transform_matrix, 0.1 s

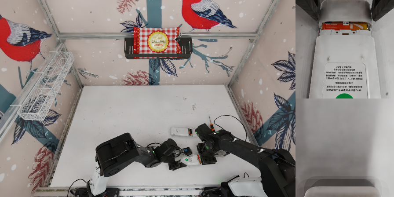R 173 -230 22, 0 0 -100, -100 -8 0, 54. L 164 -127 17, 6 -79 -60, -100 -8 1, 54. Camera -126 70 885, 64 -1 -77, -1 -100 0
right matrix: 0.080 -0.997 0.004 0.173 -0.997 -0.080 0.004 -0.230 -0.004 -0.005 -1.000 0.022; gripper: 0.054
left matrix: 0.054 -0.997 0.062 0.164 -0.602 -0.082 -0.794 -0.127 0.797 0.006 -0.604 0.017; gripper: 0.054

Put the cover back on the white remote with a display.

right matrix: 0.080 -0.997 0.006 0.174 -0.996 -0.080 0.033 -0.219 -0.032 -0.009 -0.999 0.023; gripper: 0.048
left matrix: 0.052 -0.997 0.062 0.164 -0.602 -0.081 -0.794 -0.127 0.796 0.004 -0.605 0.017; gripper: 0.042
